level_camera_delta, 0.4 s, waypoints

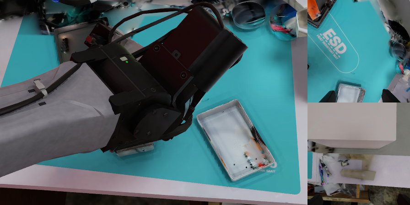R 365 387 257, 1 89 46, 100 2 -6, 92. L -34 599 339, 7 81 58, 62 -49 61, 58. Camera 703, -10 88 46, 99 11 0

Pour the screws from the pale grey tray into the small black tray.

R500500500 L536497464512506531513
